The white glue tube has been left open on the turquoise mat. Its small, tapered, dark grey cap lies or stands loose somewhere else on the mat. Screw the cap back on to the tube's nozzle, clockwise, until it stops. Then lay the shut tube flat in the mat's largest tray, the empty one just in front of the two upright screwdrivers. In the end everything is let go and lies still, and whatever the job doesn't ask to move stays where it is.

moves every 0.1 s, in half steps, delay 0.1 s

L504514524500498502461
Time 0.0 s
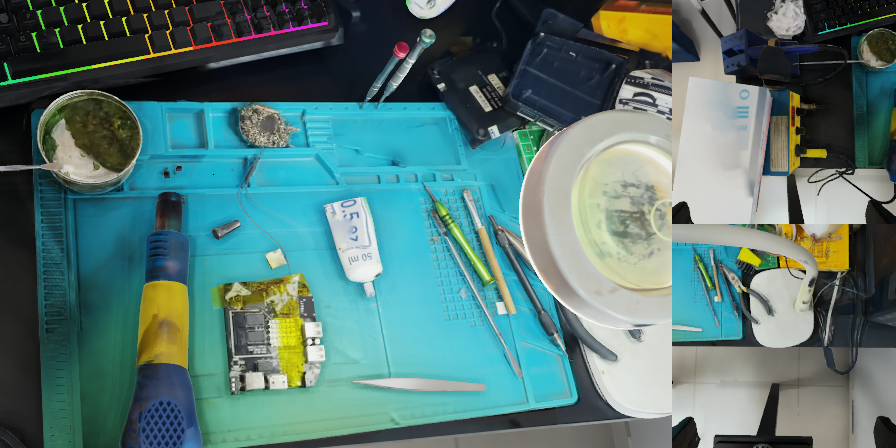C562 R637602281494587549599499515093 L457602280492588547599501515093

L510528549500498504461
L523552582499496506480
L529568605499492508500
L545578621505488511500
L555580628513482513500
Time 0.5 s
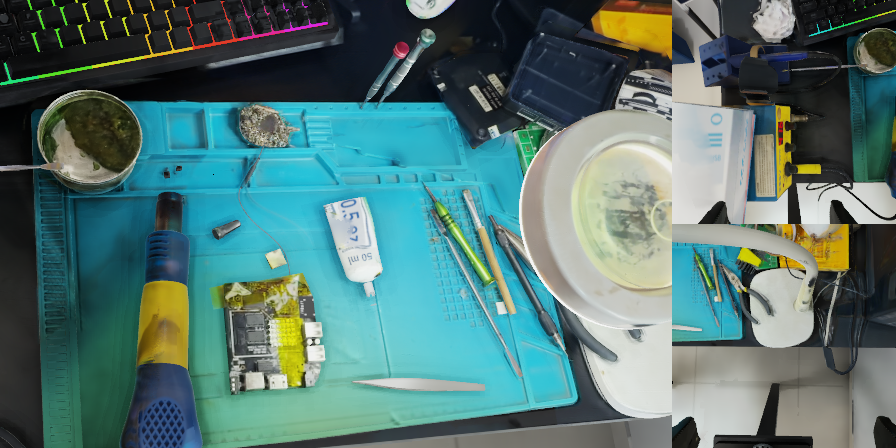C562 R637602281494587549599499515093 L464612292491590544599504512055

L566576616519480514500
L567568607523480514500
L580568594527478513500
L592572589529480511500
L608578572532480507500
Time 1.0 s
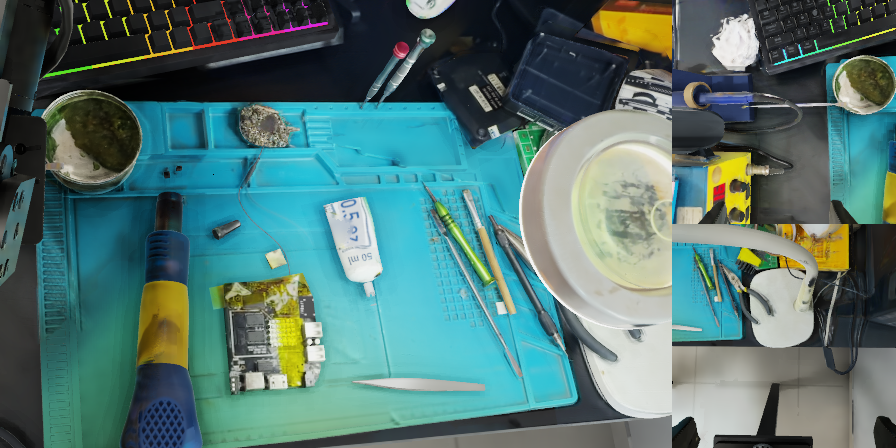C562 R637602281494587549599499515093 L482631310483587547598511515055

L615580563534480505500
L610572544536480503500
L607564534538480501500
L609564514542480498500
L616566501545482494500
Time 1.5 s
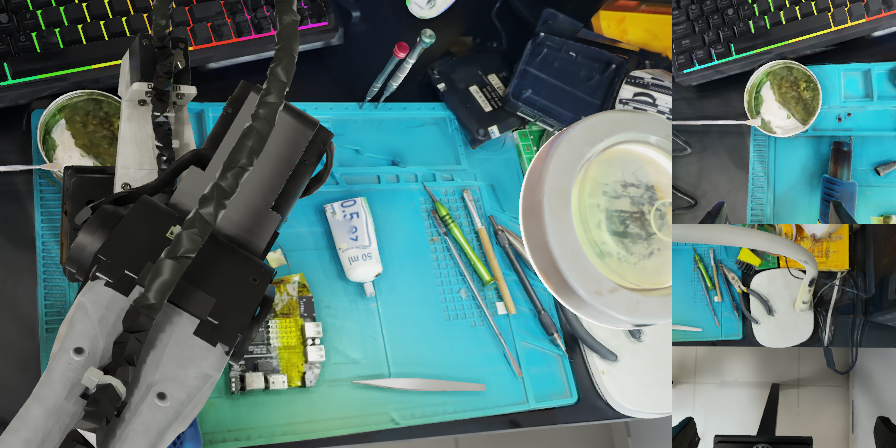C562 R637602281494587549599499515093 L508651316478579558597513518055

L614562488543484492500
L608552488541484490500
L614532504535484489500
L625520519529484491500
L630512528523486492500
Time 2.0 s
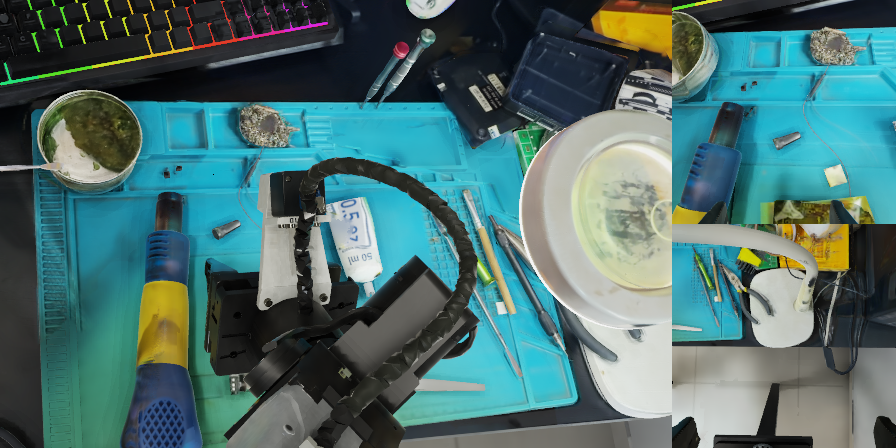C562 R637602281494587549599499515093 L535666312480568571598507521055

L624506525519486494500
L593510511512488499500
L568518500506488505500
L527516494503490508500
L498510496501490510500
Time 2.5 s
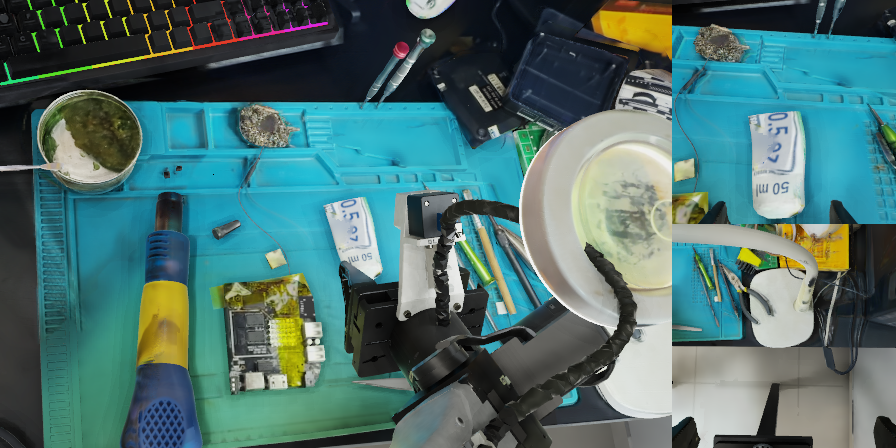C562 R637602281494587549599499515093 L561669316483562576597498523055

L482504496501492510500
L484500501501494508500
L488500501503494506500
L490500503503496506500
L492500501501496506500
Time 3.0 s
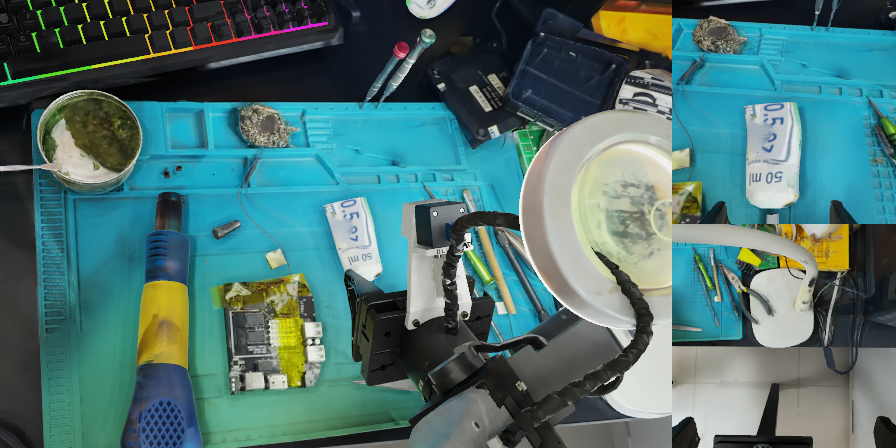C562 R637602281494587549599499515093 L561669315480562576597500525055

L494502501
L496502500
hold
hold
hold
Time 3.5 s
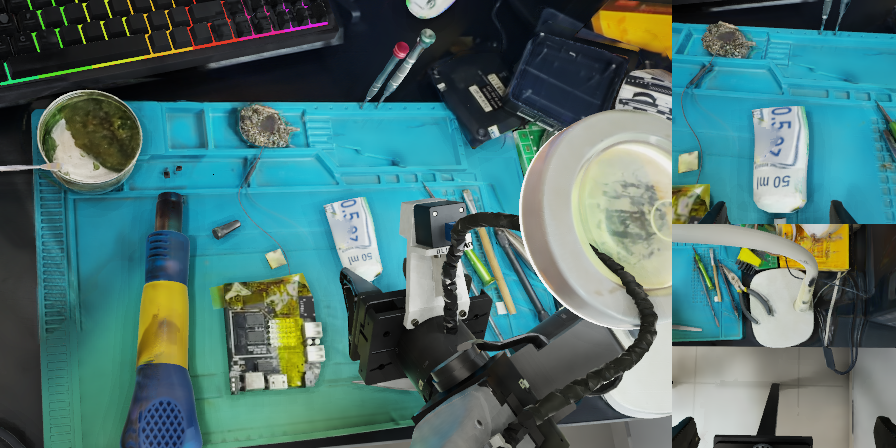C562 R637602281494587549599499515093 L560669315478561576596502527055

hold
L499508514
L498514526
L497520536
L494520546
L496518546
L500518542500504496500
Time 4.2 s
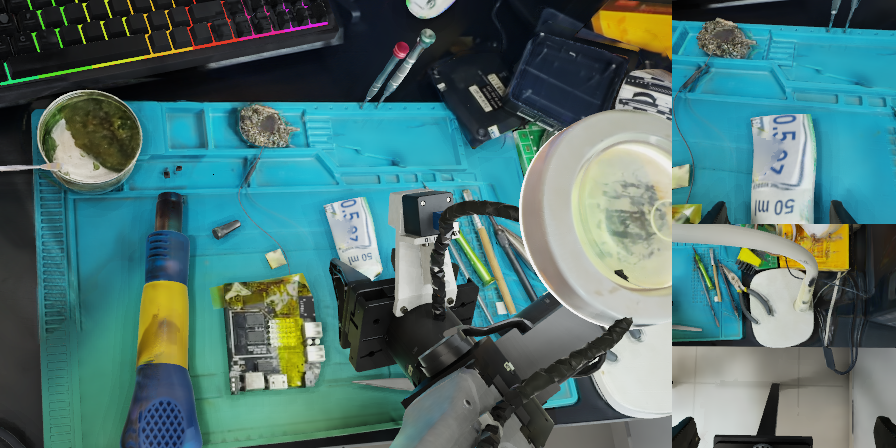C562 R637602281494587549599499515093 L559673319476561576596503528055

L505516533500506496500
L506516527500506496500
L508510521499506494500
L508506517499506494500
L509502513499506494500
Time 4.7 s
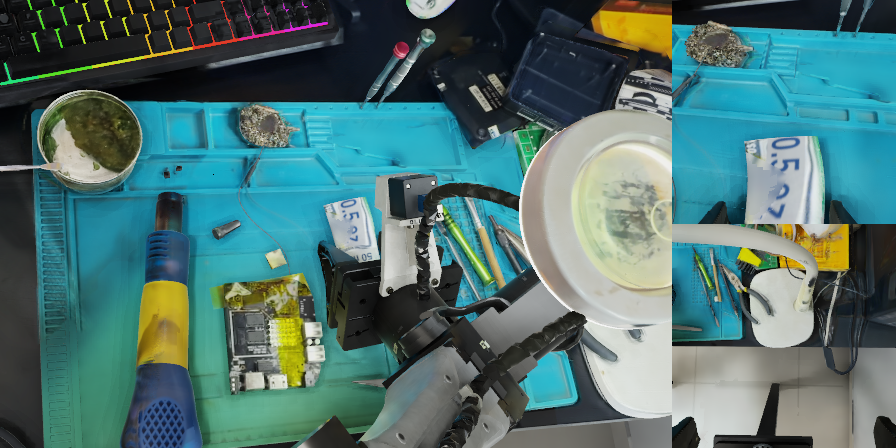C562 R637602281494587549599499515093 L557676323475560576596504528055

L509500511499506494500
L509502509499504494481
L507502507498504496481
L505502507498504496490
L506500505
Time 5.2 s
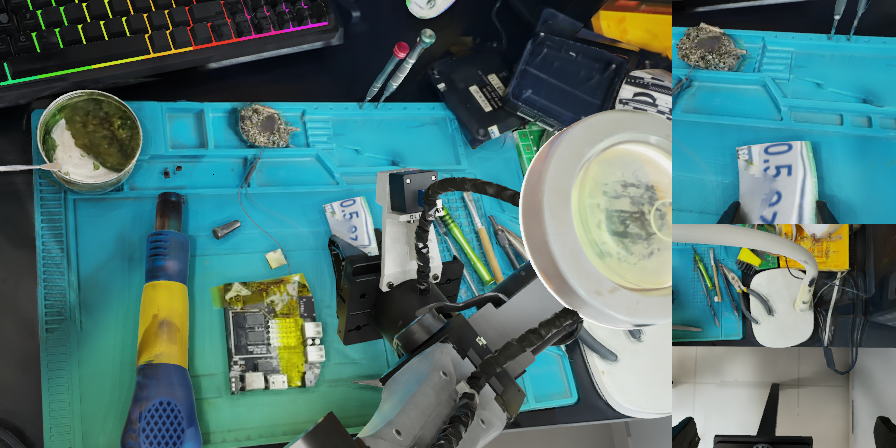C562 R637602281494587549599499515093 L558676324477560577596502527040

L504500502
hold
L500502498498500500506
hold
L500492498498502500500
L500482496498504500500
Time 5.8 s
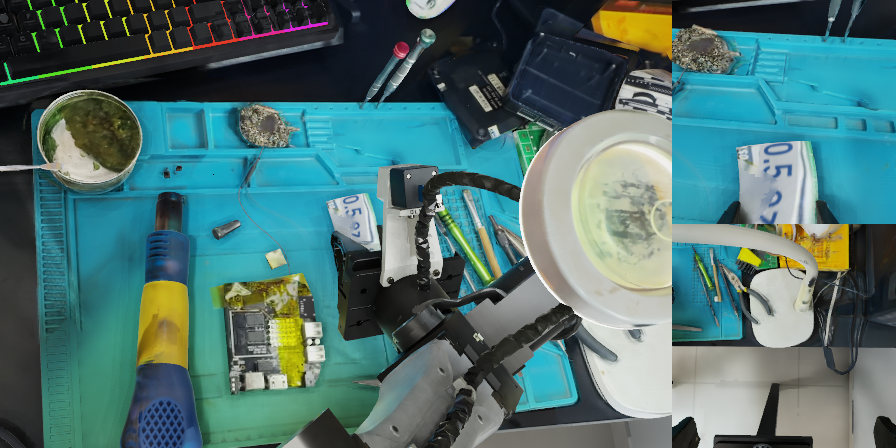C562 R637602281494587549599499515093 L559676325479561577597501526040

L503472494498516500500
L507464493498528500500
L511460489500552498500
L521456490502570496500
L531456493507592495500
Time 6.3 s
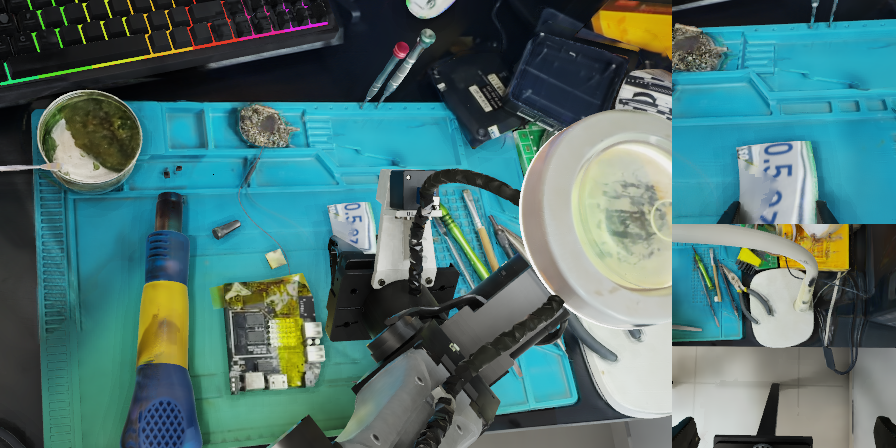C562 R637602281494587549599499515093 L558676323490564576599504511040

L547454496509608493500
L555454491511620491500
L564454486511630489500
L566454476511636489500
L567454466511638487500
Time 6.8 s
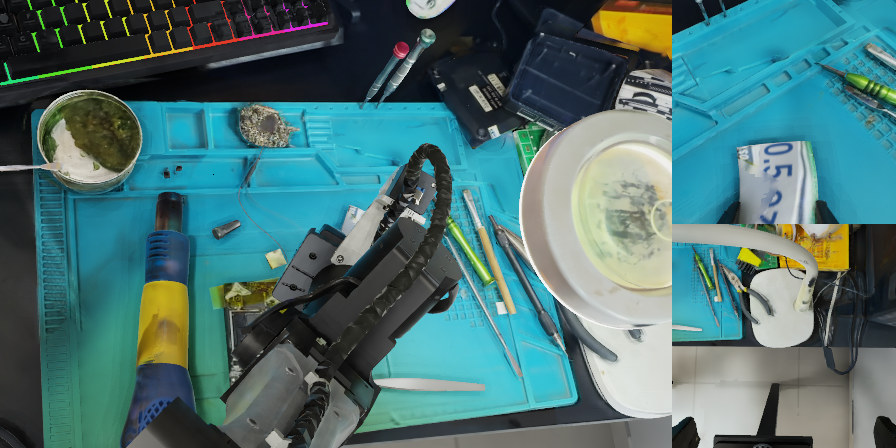C562 R637602281494587549599499515093 L559676322536567565587500451040

L564456458511638487500
L564458456511636487500
L557476451507630489500
L542500438501624492500
L527516428496612496500
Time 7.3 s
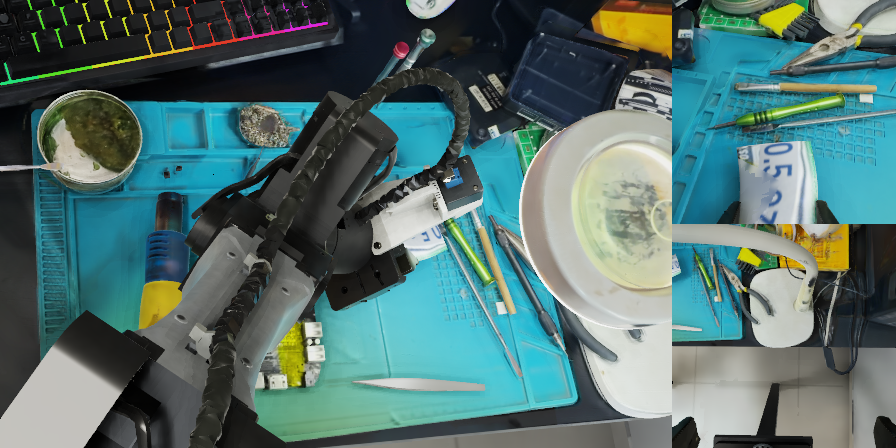C562 R637602281494587549599499515093 L568670322575562523529500404040

L517520425492600497500
L507520428490580497500
L502518434488564497500
L493516441488542497500
L492512453488524497500
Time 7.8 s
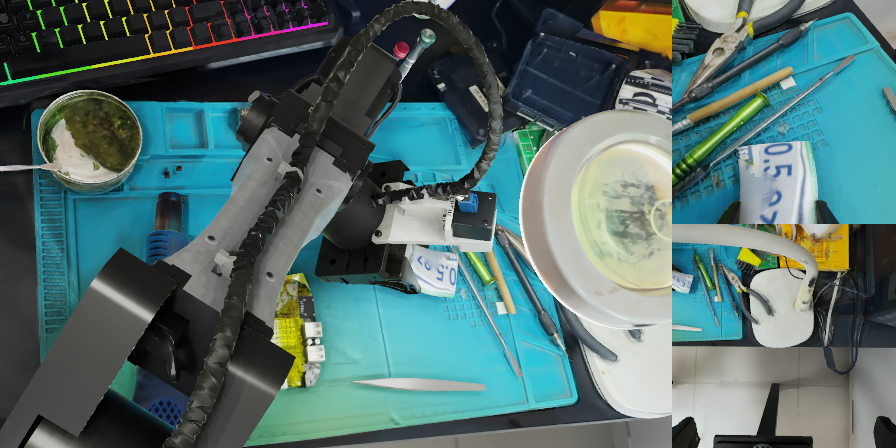C562 R637602281494587549599499515093 L573675317576563484478502403040

L493504463488514495500
L496502476490508495500
L500502480490506495500
L499502484492504497500
L499500484492502497516
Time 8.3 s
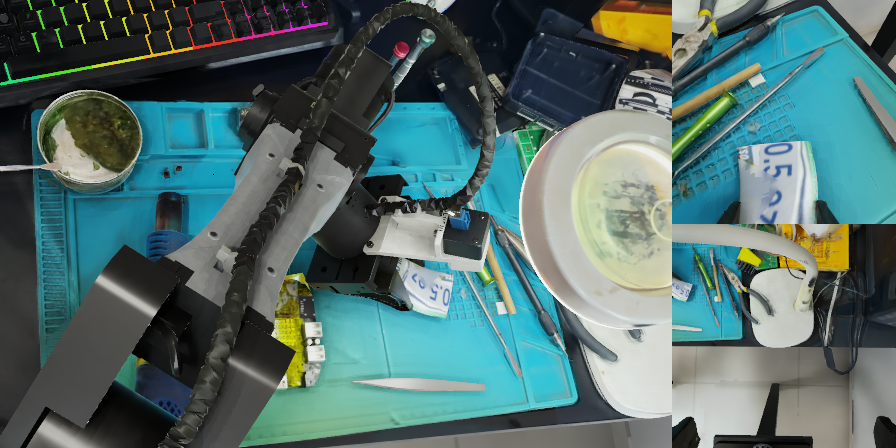C562 R637602281494587549599499515093 L572676314575562477470501404040

L499500486492502497516
L501500486492502497510
L501502484492502497500
L499502486492502499500
L499502488492500499500
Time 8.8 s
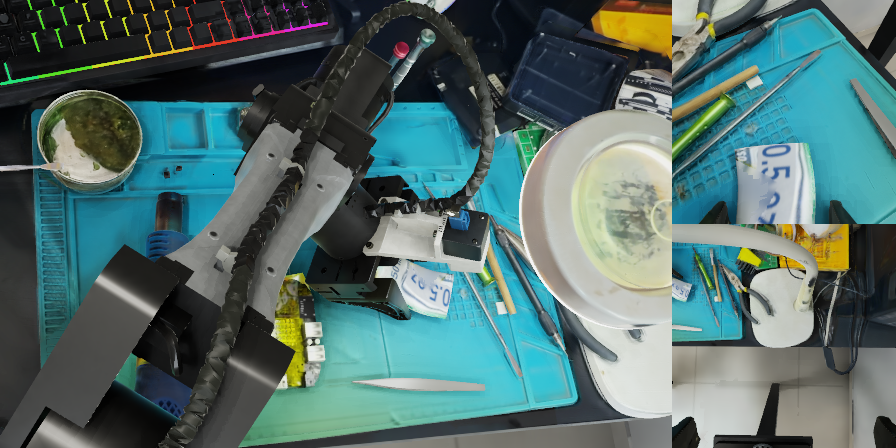C562 R637602281494587549599499515093 L572676314576561476470500405054

L490486495
L482470502
L463450511489490507476
L452426520485482515476
R489522487504496502463 L446430521465458531486
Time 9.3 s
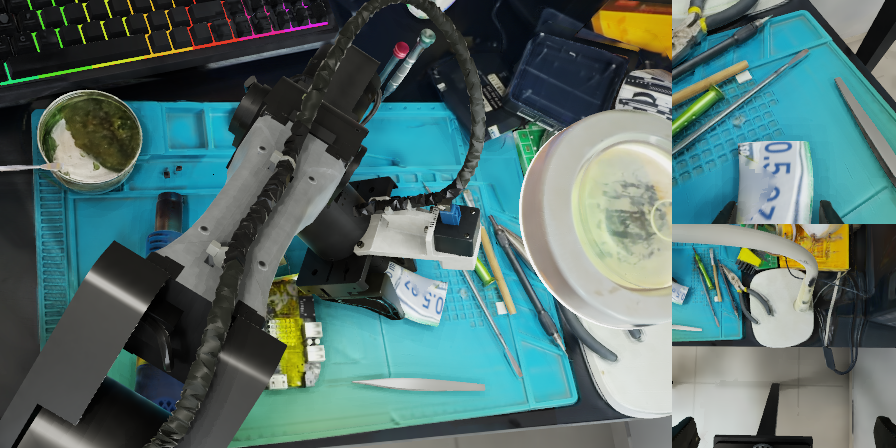C562 R637602281494587549599499515093 L569674313575560473471493404041

R478542472506490503463 L444438517449436548493
R462584454514482505480 L441450511436418560493
R449602447524474506500 L439450512434406566493
R446614457528472507500 L432448514435396568490
R450608475528470507500 L426448519439390571490
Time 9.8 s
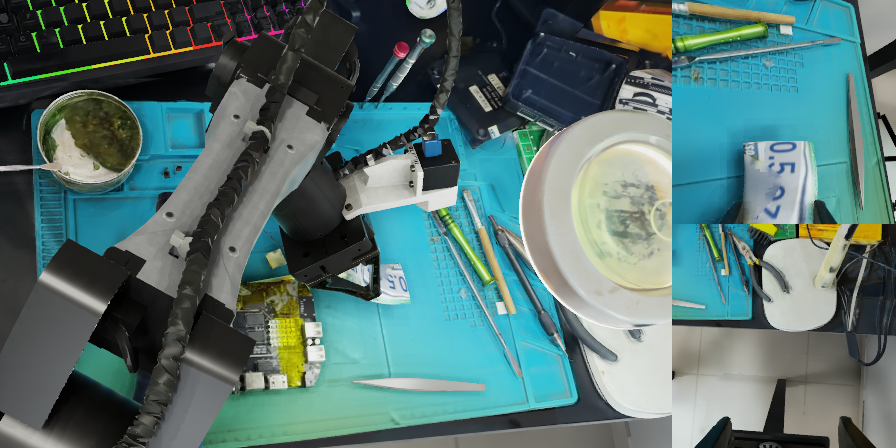C562 R632620271489586549598501521056 L559671314565572475516455412038

R453604508529468509500 L422446519445384569490
R453606528531464509500 L418444519449380570490
R437582573533452511500 L422448517456376568490
R423554611537442513500 L424452519460372567490
R400540629541432518500 L438466524466368565490
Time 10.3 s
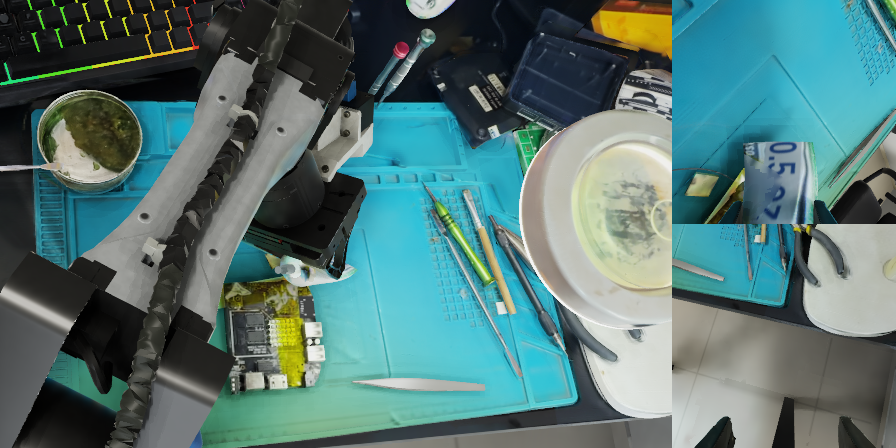C562 R622647270472581552591504542056 L547669314546587480580450466038

R386542628544430522500 L447476531472364566490
R370538601546428524500 L455484534480360564490
R364526580550428527500 L459498532484358563490
R375494591546434524500 L462518525488356561490
R390470608540440520500 L462526523493354560490
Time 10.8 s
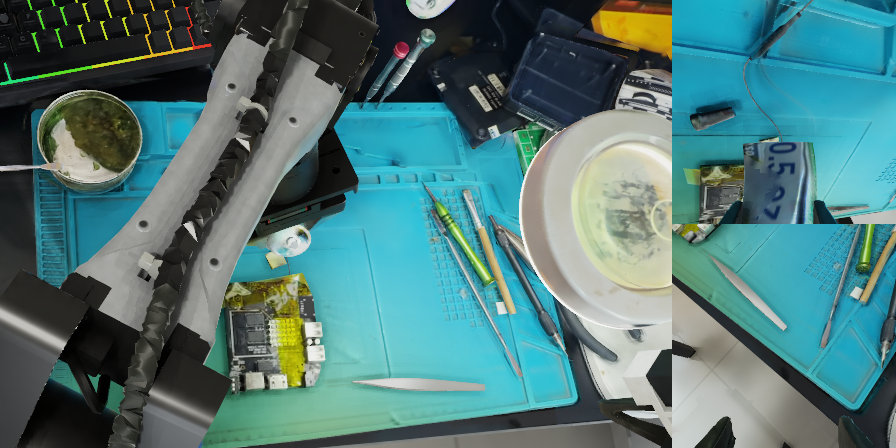C562 R601665284443573538563510577056 L539666319526596491587481546038

R397466639535446517500 L459518526501352558490
R395468657533446515500 L457508530511352555490
R412486632529452515500 L457498528518370548490
R429504594521460512500 L458496520518390542490
R456502542515472509500 L464494515515426534490
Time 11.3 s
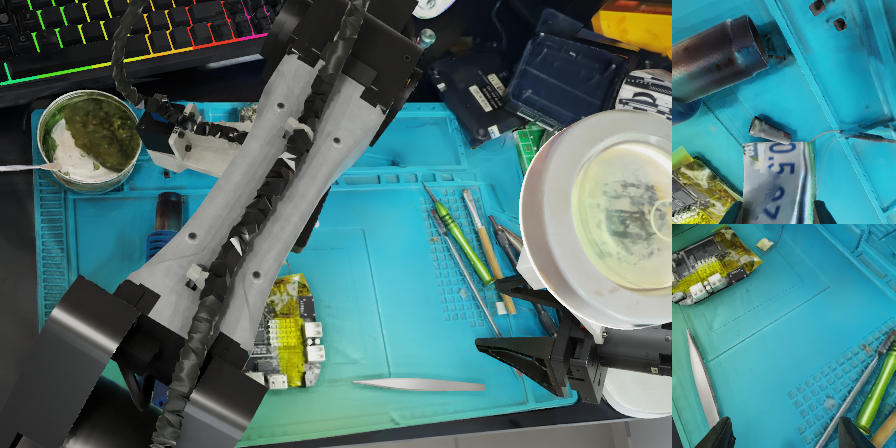C562 R583668309429567524537506593056 L536671322503600498528501596038

R470492515511482509500 L471492511512456525490
R482484504509488509500 L475490506510476519490
R486484505507490507500 L478490502508486517490
R488486503505492507500 L482490502507492517490
R488486503503494506500 L482490502507494515490
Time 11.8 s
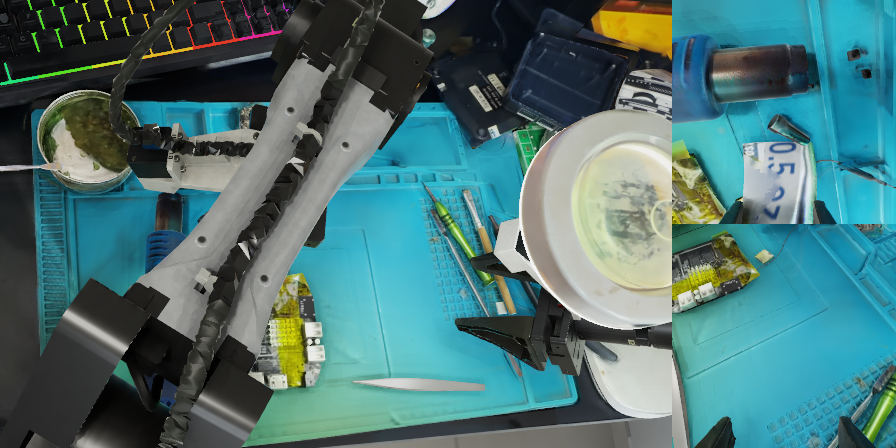C562 R580669312427565521530503595056 L534671323496600501505499600038

R490488503504496504500 L484490503505496512490
R492492503 L488490505505500509490
R496496502 L494490503503500506490
L498492502
L502492502
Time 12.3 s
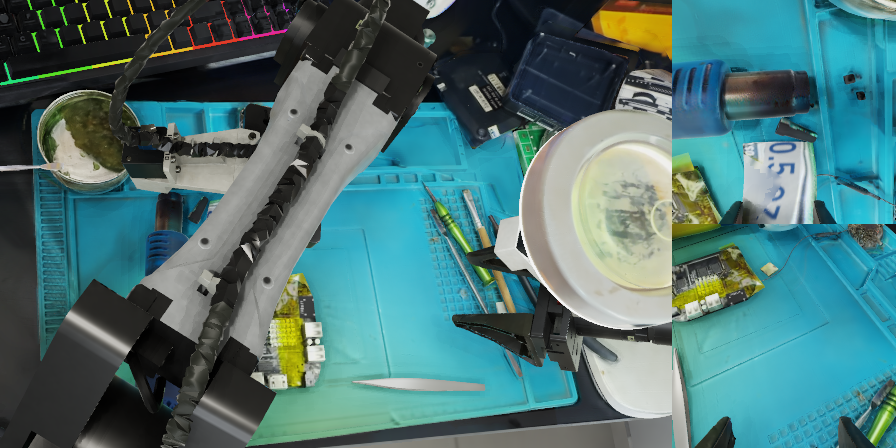C562 R579668312425563520527501596056 L532671324489599503503498600038

L502496502
hold
hold
hold
hold
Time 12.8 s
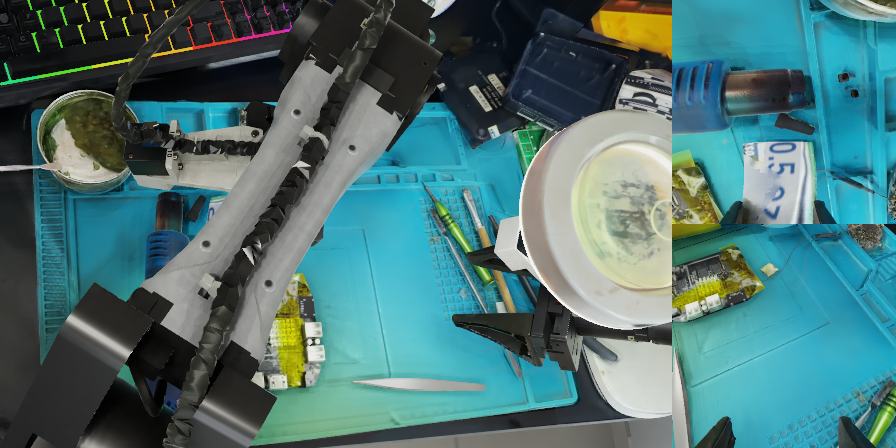C562 R579668312425562520527501596056 L532670324489599503503497600038

hold
L505490492497520494490
L509478487493540489490
L518464476488578479490
L531444471487606467490
L541446472492626459490
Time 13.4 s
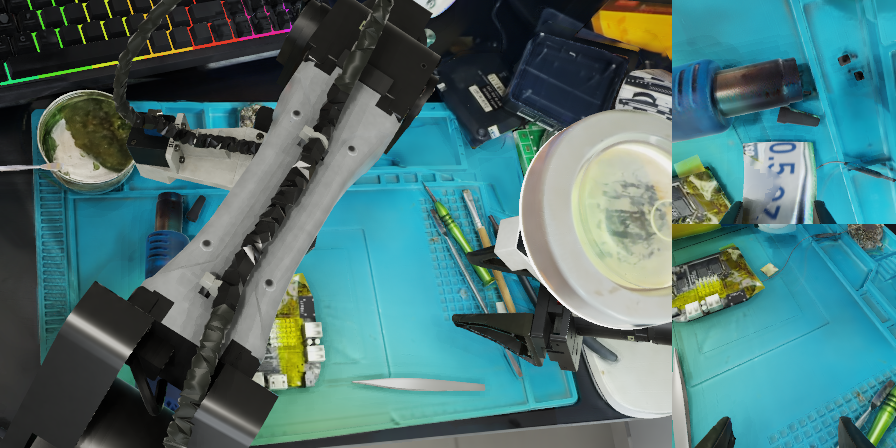C562 R579668312425562520527501596056 L534670321493600500524502597038

L544458478496636453490
L546474480503640450490
L549484488511642445490
L553480491519642442490
L555470495528642436490
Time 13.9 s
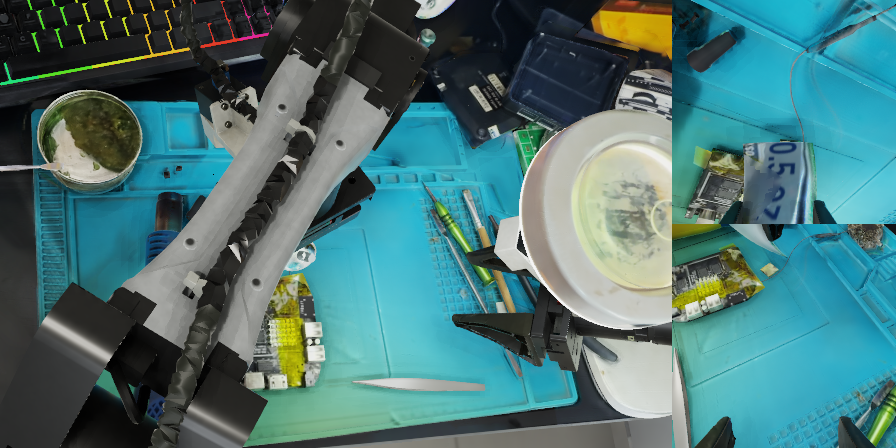C562 R579668312425562520527501596056 L540668316514598489586493551038

L556462499536634435490
L552460501540624433490
L554468505549622430490
L557474509553624427490
L559480513563622423490
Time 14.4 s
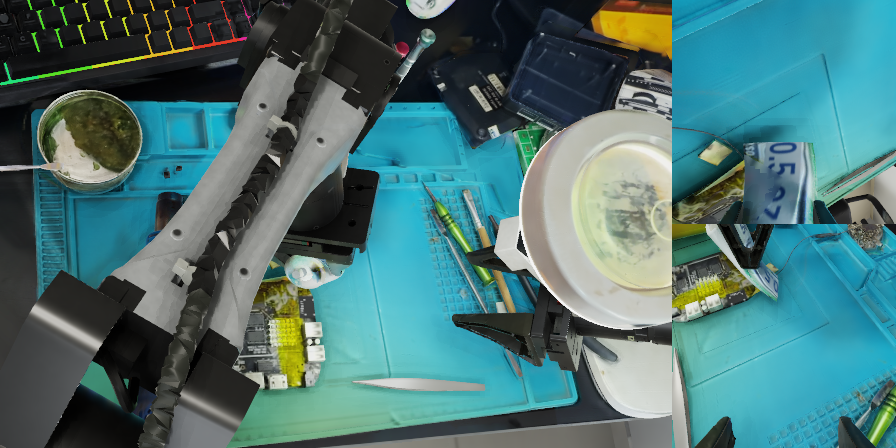C562 R579668312425562520527501596056 L547668314536592482588461475038

L563484516568622420490
L559494511574618420490
L557492513578616417490
L553502511582610417490
L551500509584608415490
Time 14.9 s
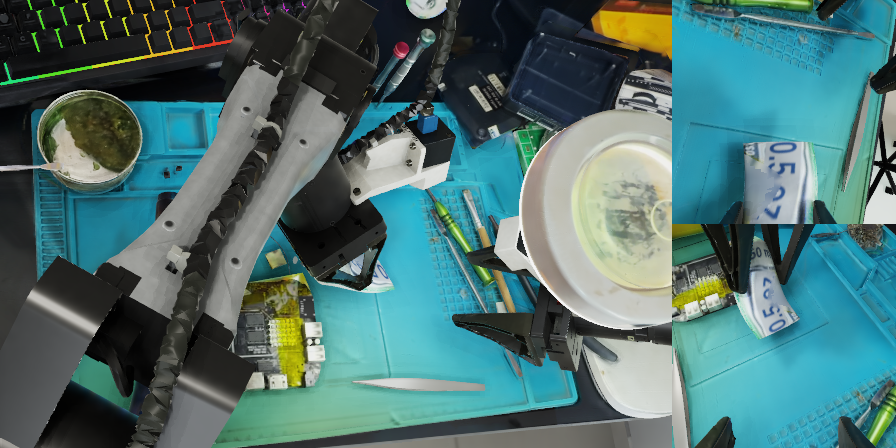C562 R579668312425563521527501596056 L556668314557579479528457414038

L542504506575590425490
L536504505564574434490
L530508503545548450490
L528512503528528462490
L526520500513514473490
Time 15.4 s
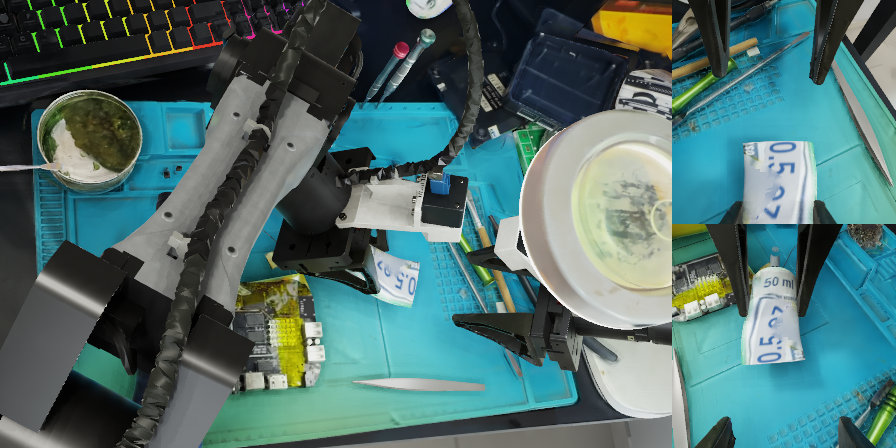C562 R579668312425563521527501596056 L561669315570567476475492404038

L528524499506508478490
L528524497502506482490
L524524496499504484490
L525518494499504484490
L523514492497504484490
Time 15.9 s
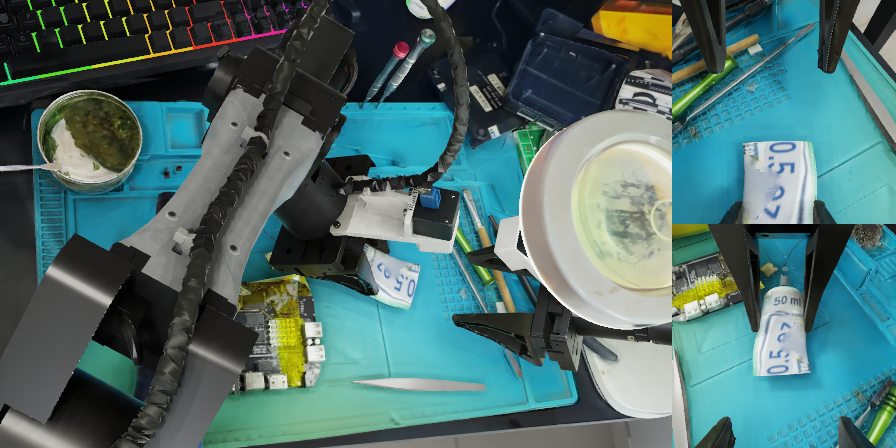C562 R579668312425563521527501596056 L563673316572566477472498404038

L521508492497504486490
L517504492497504486490
L515504491495504486520
L515504491495504486520
L515504491495502486514
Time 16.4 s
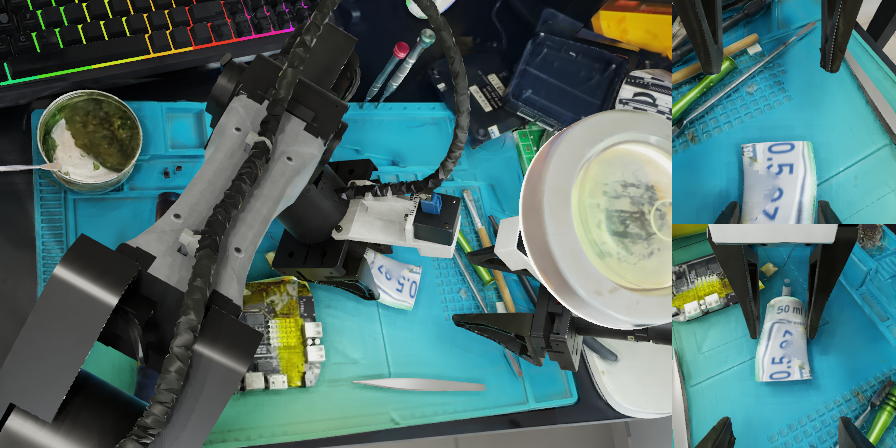C562 R579668312425563521527501596056 L564674316573565477471499404049

L513504493495502489500
L509502495497502492500
L506498499
L498482502
L489470505
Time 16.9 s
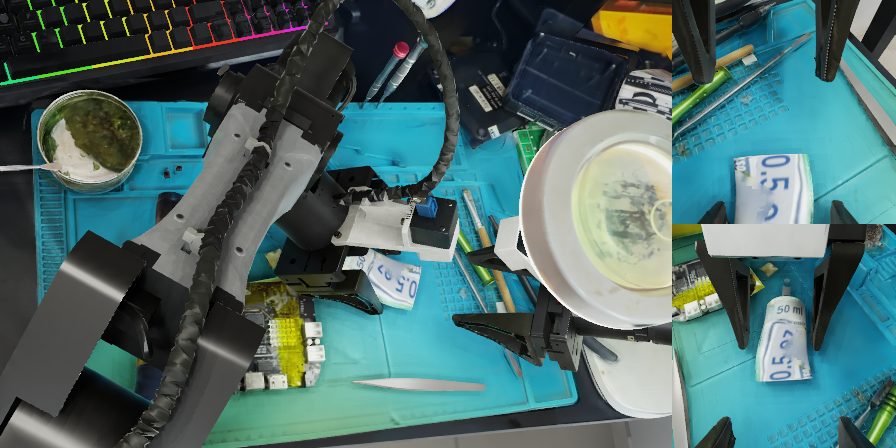C562 R579668312425563521527501596056 L565675314576560475470498405056

L473446512499498506500
L460418516499494510500
L448428519491480529500
L434454518483466549500
L420474517477446572500
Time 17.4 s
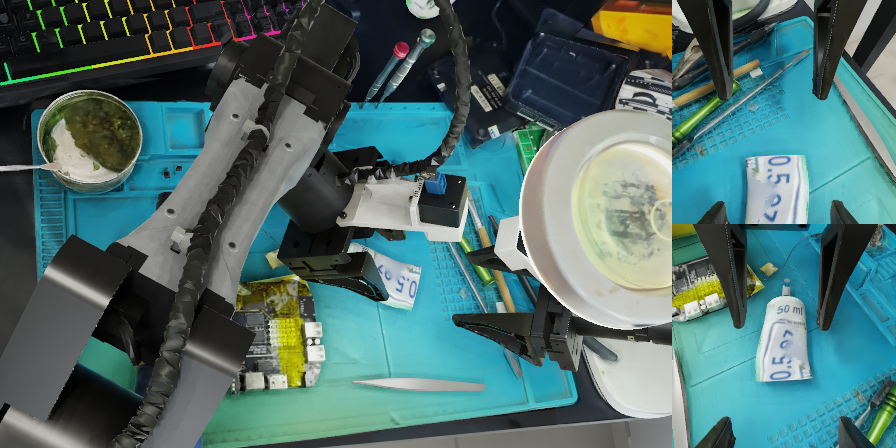C562 R579668312425563521527501596056 L563669316574562474473493404056

L412474522476430586500
L405466527482420589500
L401460531490416587500
L393460532498406588500
L389460532504400591500
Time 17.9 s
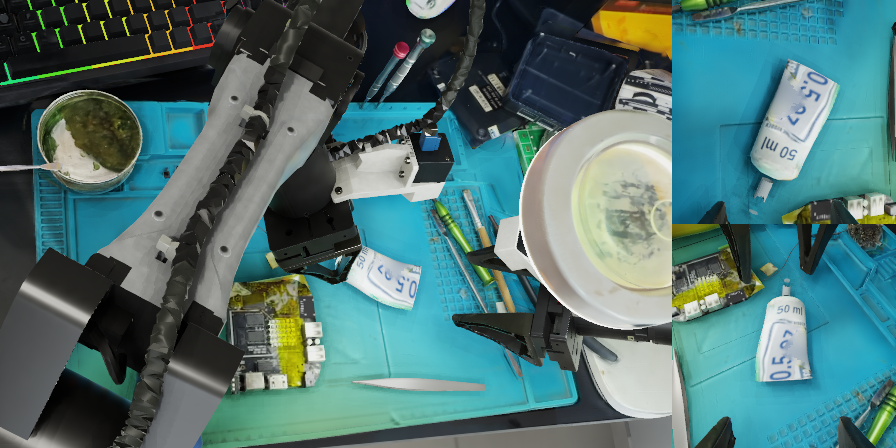C562 R579668312425563521527501596056 L550670319547587485519474405056

L395470533514398584460
L400480535523400578460
L400486537535396574479
L401488545546394570500
L416478544549410559500
